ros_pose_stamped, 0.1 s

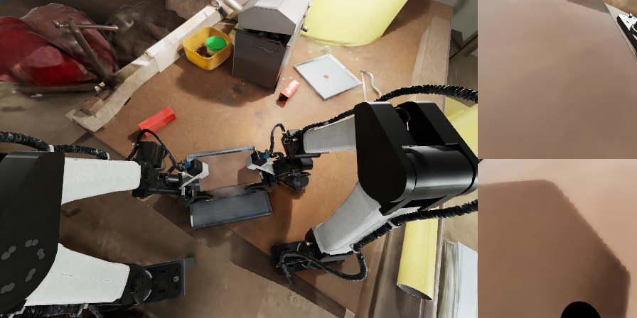R 228 -87 26, -7 88 -47, 99 0 -14, 51. L 217 34 29, -9 -89 -44, -98 0 20, 52. Camera 56 3 552, 42 -13 -90, -15 -99 7
right_pose: {position: {x: 0.2280, y: -0.0871, z: 0.0261}, orientation: {x: -0.629, y: -0.581, z: -0.321, w: 0.405}}
right_gripper: {position: 0.0510}
left_pose: {position: {x: 0.2171, y: 0.0340, z: 0.0287}, orientation: {x: 0.635, y: -0.565, z: 0.308, w: 0.427}}
left_gripper: {position: 0.0516}

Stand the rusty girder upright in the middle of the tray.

right_pose: {position: {x: 0.2170, y: -0.0968, z: 0.0265}, orientation: {x: -0.647, y: -0.572, z: -0.279, w: 0.420}}
right_gripper: {position: 0.0512}
left_pose: {position: {x: 0.2153, y: 0.0467, z: 0.0262}, orientation: {x: 0.649, y: -0.566, z: 0.285, w: 0.421}}
left_gripper: {position: 0.0514}
